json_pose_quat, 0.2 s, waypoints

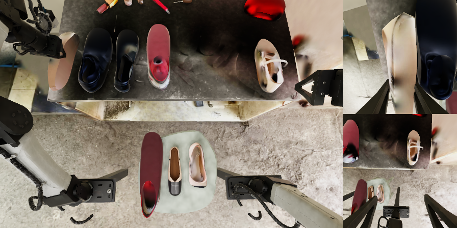R 275 -347 305, 43 3 -90, 3 -100 -2, 93. L 498 418 118, 23 9 -97, -13 -99 -12, 43. Camera 135 2 638, 23 -1 -97, -2 -100 1
{"right": {"position": [0.275, -0.347, 0.305], "rotation": [0.013, -0.976, -0.014, -0.219], "gripper": 0.093}, "left": {"position": [0.498, 0.418, 0.118], "rotation": [0.052, -0.990, 0.069, -0.115], "gripper": 0.043}}

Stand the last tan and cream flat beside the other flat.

{"right": {"position": [0.276, -0.346, 0.304], "rotation": [0.012, -0.976, -0.013, -0.219]}, "left": {"position": [0.500, 0.412, 0.125], "rotation": [0.070, -0.986, 0.094, -0.121], "gripper": 0.017}}
